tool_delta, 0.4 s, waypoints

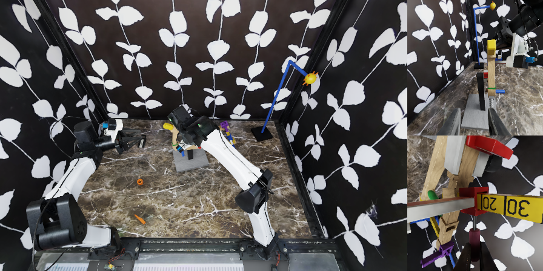R -2 584 523, 19 62 76, -70 -46 55, 11. L -265 590 485, 91 7 40, 40 10 -91, 32. Camera 892, 1 77 64, 100 -1 0

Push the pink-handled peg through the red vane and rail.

R500501499500500499489 L500500500500500500500
